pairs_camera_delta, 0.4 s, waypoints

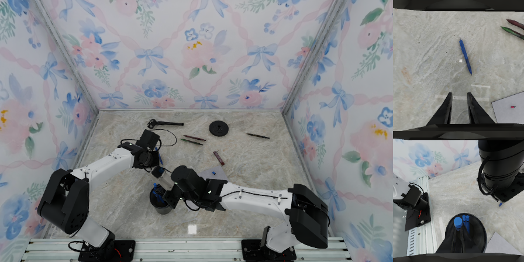R -140 217 730, -81 15 57, 36 -63 68, 9. L -209 139 909, -2 24 97, 99 -9 5, 28. Camera 888, 1 -63 -78

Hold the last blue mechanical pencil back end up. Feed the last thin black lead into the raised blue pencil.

R: position x=+9 y=+26 z=+31 rotation rx=-1.0 ry=+3.9 rz=-2.9 grip=-9 | L: position x=+14 y=-33 z=+43 rotation rx=+2.9 ry=-6.2 rz=-8.4 grip=+1
